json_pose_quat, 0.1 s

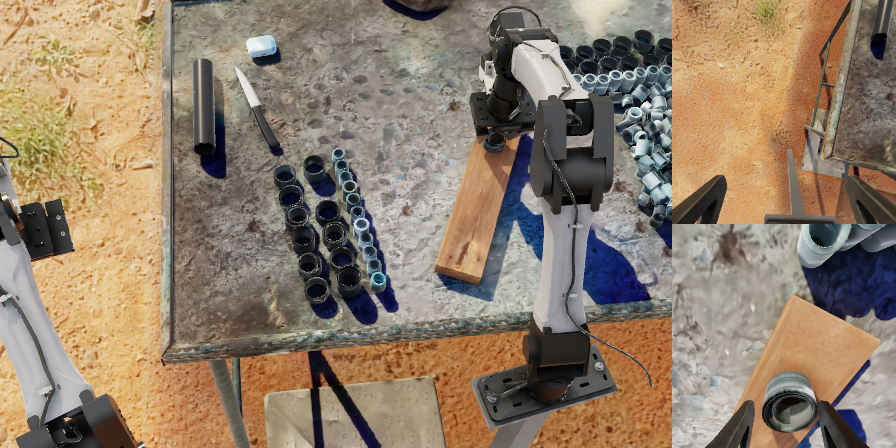R 432 -393 54, 10 -1 -100, -15 -99 -1, 50. L 281 362 295, 46 1 -89, 3 -100 0, 92. Camera -361 130 1255, 50 -15 -86, -28 -96 0
{"right": {"position": [0.432, -0.393, 0.054], "rotation": [0.001, 0.996, -0.076, 0.048], "gripper": 0.050}, "left": {"position": [0.281, 0.362, 0.295], "rotation": [0.003, -0.972, -0.013, -0.235], "gripper": 0.092}}

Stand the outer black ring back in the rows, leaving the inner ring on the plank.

{"right": {"gripper": 0.037}}
